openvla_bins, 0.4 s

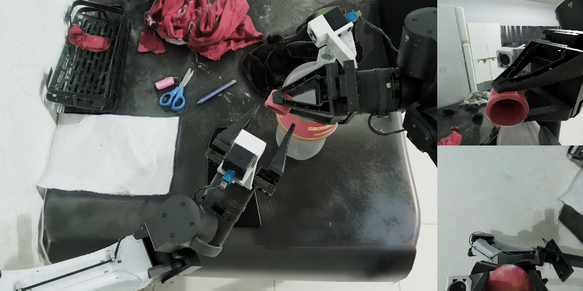R 86 -61 557, -99 8 15, 16 12 98, 34. L 74 -33 576, 51 -86 6, 85 50 -15, 54. Camera 870, -7 -42 -91

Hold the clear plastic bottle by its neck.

144 127 136 153 142 120 64 138 131 137 127 148 184 164
